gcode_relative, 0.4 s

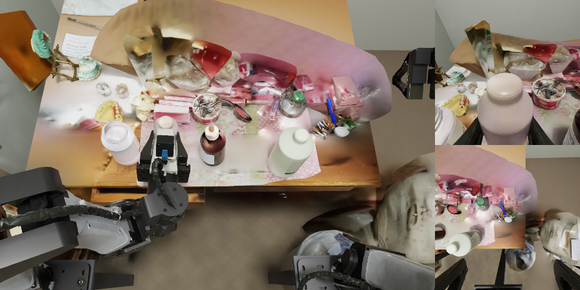R 270 -360 324, 48 -2 -87, -2 -100 1, 93. L 275 61 106, 99 2 -11, 0 -99 -14, 48. Camera 1 -25 720, 38 -3 -92, -2 -100 3

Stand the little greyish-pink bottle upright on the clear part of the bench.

T2 G91 G1 X-3.7 Y-10.6 Z-32.5 A-0.6 B-0.4 C0.7 S4.6
